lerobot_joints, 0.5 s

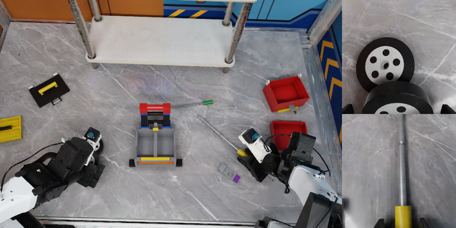R joints -19 76 23 -15 -39 -58, 247 -279 15, 47 50 -73, 72 -69 -1, 37. L joints -37 61 23 -23 -13 -6, 212 192 30, 51 -10 -85, -42 -89 -15, 88. Camera -43 -40 890, 43 -1 -90, 2 -100 2
{"right_j1.pos": -19.3, "right_j2.pos": 76.2, "right_j3.pos": 22.9, "right_j4.pos": -15.3, "right_j5.pos": -39.1, "right_j6.pos": -57.8, "right_grip.pos": 39, "left_j1.pos": -37.1, "left_j2.pos": 61.3, "left_j3.pos": 23.3, "left_j4.pos": -23.3, "left_j5.pos": -13.4, "left_j6.pos": -6.4, "left_grip.pos": 92}

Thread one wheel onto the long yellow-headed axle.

{"right_j1.pos": -19.3, "right_j2.pos": 76.6, "right_j3.pos": 22.4, "right_j4.pos": -13.8, "right_j5.pos": -38.9, "right_j6.pos": -57.1, "right_grip.pos": 40, "left_j1.pos": -36.9, "left_j2.pos": 62.0, "left_j3.pos": 23.3, "left_j4.pos": -22.7, "left_j5.pos": -13.2, "left_j6.pos": -6.1, "left_grip.pos": 93}
